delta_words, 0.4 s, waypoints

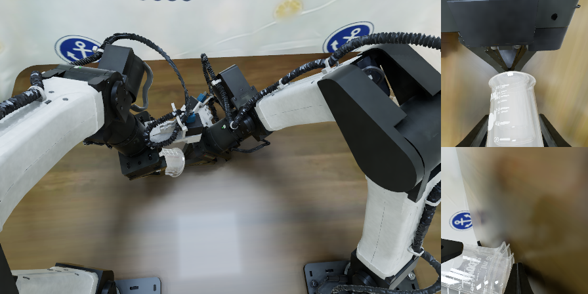R -63 598 254, -78 55 -28, 52 83 18, 0. L -105 548 235, 25 97 4, 29 -3 -96, 52. Camera 608, 3 90 43, 100 -3 0

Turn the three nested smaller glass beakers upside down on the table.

R right 61 up 6 away 7 ccw 2 tipright 4 L left 2 up 4 away 12 tipnear 2 cw 6 tipleft 15 close 7
